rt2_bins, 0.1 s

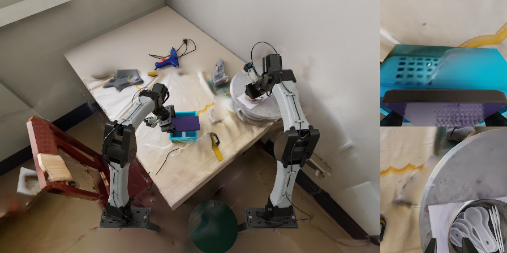R 517 -248 223, 47 24 -85, 51 -86 3, 27. L 426 113 88, 2 -41 -91, 100 8 -2, 85. Camera -100 7 960, 50 2 -86, 0 -100 -3

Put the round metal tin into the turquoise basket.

0 128 128 128 128 128 128 184 125 138 144 143 115 113 62
